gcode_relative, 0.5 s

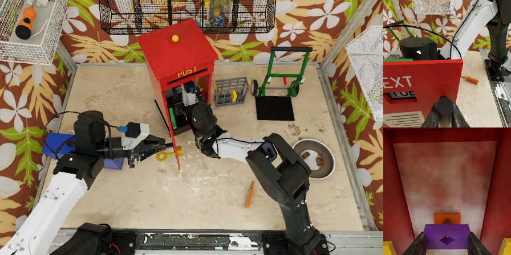R 488 64 199, 91 41 6, 41 -91 -2, 46. L 246 104 256, 17 -96 -21, -99 -17 0, 16. Camera -5 10 855, 45 2 -89, 1 -100 -2

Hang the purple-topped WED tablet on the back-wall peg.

T1 G91 G1 X-0.2 Y0.3 Z-0.3 A0.0 B0.2 C0.0 S40.7
T2 G91 G1 X0.0 Y0.0 Z0.0 A0.0 B0.0 C0.0 S1.2
